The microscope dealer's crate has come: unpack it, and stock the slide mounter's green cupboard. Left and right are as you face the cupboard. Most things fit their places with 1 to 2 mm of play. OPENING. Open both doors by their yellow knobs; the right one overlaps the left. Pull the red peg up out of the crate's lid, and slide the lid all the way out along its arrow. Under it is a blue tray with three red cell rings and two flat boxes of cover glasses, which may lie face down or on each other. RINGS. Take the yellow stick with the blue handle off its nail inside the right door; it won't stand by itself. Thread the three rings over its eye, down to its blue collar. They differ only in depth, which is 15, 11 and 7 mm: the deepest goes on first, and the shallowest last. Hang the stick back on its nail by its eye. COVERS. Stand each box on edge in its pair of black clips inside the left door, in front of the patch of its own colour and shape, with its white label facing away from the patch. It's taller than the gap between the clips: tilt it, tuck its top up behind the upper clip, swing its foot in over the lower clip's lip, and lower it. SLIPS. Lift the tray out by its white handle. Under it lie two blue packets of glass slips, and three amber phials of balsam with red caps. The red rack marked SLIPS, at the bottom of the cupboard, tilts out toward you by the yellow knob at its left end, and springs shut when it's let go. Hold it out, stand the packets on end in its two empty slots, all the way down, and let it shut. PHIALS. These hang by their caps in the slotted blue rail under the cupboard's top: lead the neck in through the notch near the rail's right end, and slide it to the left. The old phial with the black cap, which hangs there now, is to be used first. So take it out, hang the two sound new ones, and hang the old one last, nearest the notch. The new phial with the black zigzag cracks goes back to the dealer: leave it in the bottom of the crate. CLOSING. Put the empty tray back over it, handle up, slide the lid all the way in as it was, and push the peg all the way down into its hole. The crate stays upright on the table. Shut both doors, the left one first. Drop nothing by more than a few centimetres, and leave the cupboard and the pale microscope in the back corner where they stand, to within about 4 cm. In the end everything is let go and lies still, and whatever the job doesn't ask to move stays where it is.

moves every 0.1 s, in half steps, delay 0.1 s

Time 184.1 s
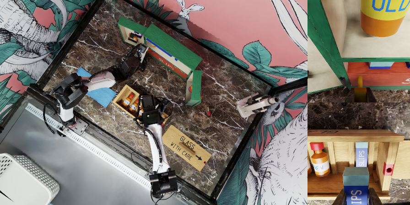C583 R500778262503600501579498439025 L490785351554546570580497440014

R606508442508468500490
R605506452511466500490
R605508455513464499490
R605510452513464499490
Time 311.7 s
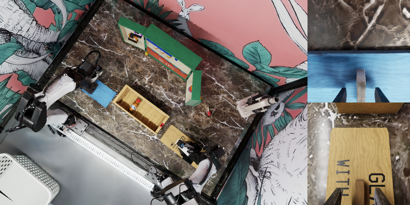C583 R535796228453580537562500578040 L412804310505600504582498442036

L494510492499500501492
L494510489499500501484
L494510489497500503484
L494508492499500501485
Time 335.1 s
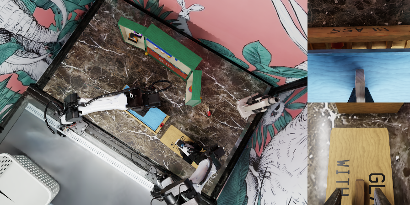C583 R535796228453580537562500578039 L482776277504600496580494441009

L545468497511500486492
L520504497510500496492
L494534500506498506492
L490536504506496506492
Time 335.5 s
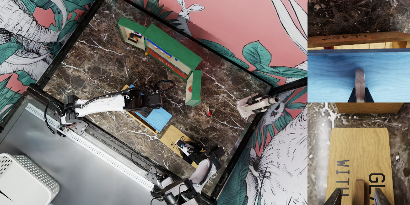C583 R535796228453580537562500578039 L486772276511599499579491439009

L496522504506496500492
L499512504506496497492
L500502506507496496492
L501494504506496494492
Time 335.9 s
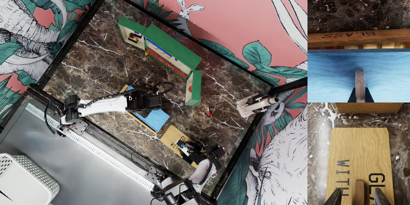C583 R535796228453580537562500578039 L485777276508600499579493439009

L503490506504496496492
L501490504506496497492
L501490504504496499492
L500490503504498499492
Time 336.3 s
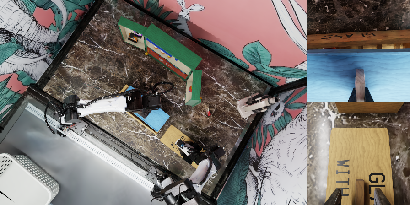C583 R535796228453580537562500578039 L485777276509600499579492439009

L500490503
L500490503
L501492501
L501494501
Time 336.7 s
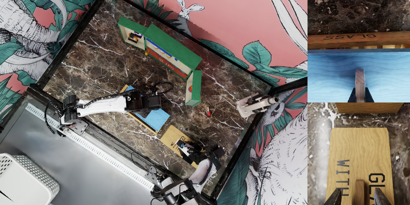C583 R535796228453580537562500578039 L485777276510600501579493440009

L503496500
hold
hold
hold
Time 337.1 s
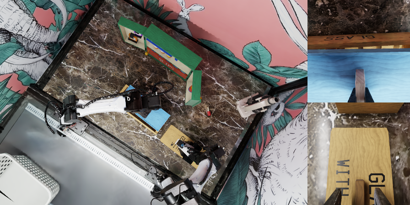C583 R535796228453580537562500578039 L486776276511599501579492440009

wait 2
L493506499501498499492
L489512497
L486514497
L489518497
L493524499
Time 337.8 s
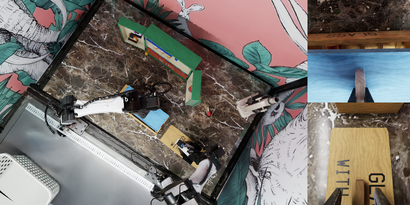C583 R535796228453580537562500578039 L484776276511599502580492440009

L490528499
L490526499
L493520499
L496512499
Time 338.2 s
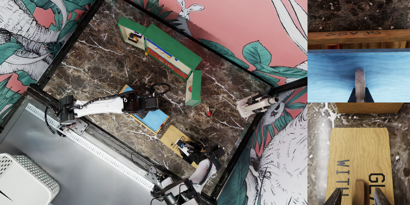C583 R535796228453580537562500578039 L482779276511599502580492440009

L497510500
L497510500
L494510500
L494512500
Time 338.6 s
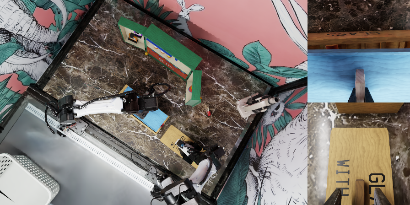C583 R535796228453580537562500578039 L483779276512599502580492440009

L494510500
L497506500
hold
hold
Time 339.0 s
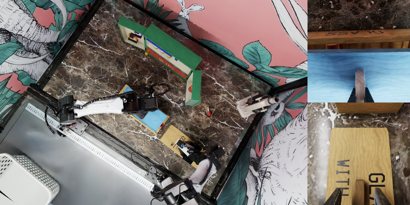C583 R535796228453580537562500578039 L482780275511599502580492440009

hold
L496510501
L490522501
L484524501
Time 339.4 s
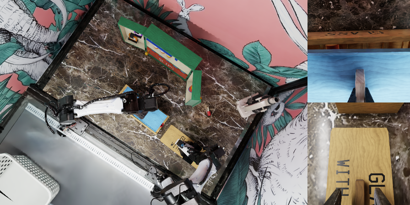C583 R535796228453580537562500578039 L481782275511599502580493440009

L486520503
L490514504
L490510504
L492514503501500501492
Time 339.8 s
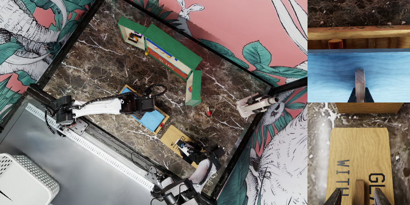C583 R535796228453580537562500578039 L478784275511599502580493440009

L493520501
L496524501501502507492
L494526503501502510492
L494532503497502514492
